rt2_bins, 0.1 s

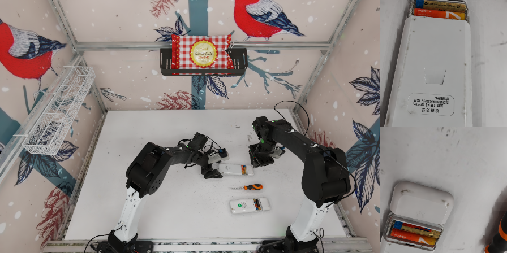R 322 -224 80, -7 10 -99, -96 -29 4, 16. L 336 -73 24, -7 -78 -63, -100 3 7, 79. Camera -126 70 885, 64 -1 -77, -1 -100 0

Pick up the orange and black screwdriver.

0 127 128 128 131 128 139 198 128 134 137 129 129 128 36
